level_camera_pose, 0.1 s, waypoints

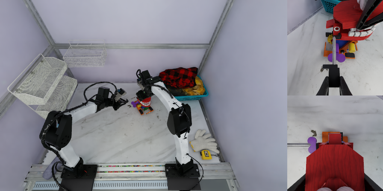R 9 709 549, -19 93 33, 85 -1 53, 80. L -137 739 520, 70 58 42, 53 -2 -85, 17. Camera 883, 0 79 62, 100 -1 0
R502677387481593533585499553080 L466685380570558542553498415017

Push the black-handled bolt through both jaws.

R502677387481592534585499552038 L466685380570558543553499415000
